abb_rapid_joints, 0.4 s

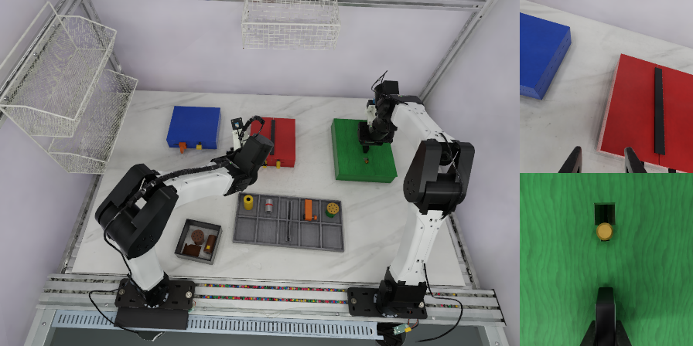R joints 0 126 104 -54 0 1, 487 -305 70, 25 0 -97, -1 -100 0, 12. L joints -40 102 60 -1 -36 -40, 410 89 120, 83 6 -56, 19 -97 17, 32. Camera -110 45 853, 51 0 -86, 3 -100 2
T_ROB_R: MoveAbsJ [0.2,125.6,104.4,-53.6,0.5,0.8], vmax, fine, tool0;
T_ROB_R: g_MoveTo 11.9;
T_ROB_L: MoveAbsJ [-39.6,102.1,60.1,-1.1,-36.1,-39.9], vmax, fine, tool0;
T_ROB_L: g_MoveTo 31.6;

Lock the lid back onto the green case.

T_ROB_R: MoveAbsJ [0.2,125.7,104.5,-53.0,0.5,0.8], vmax, fine, tool0;
T_ROB_R: g_MoveTo 0.0;
T_ROB_L: MoveAbsJ [-39.6,102.2,60.2,-1.1,-36.1,-39.9], vmax, fine, tool0;
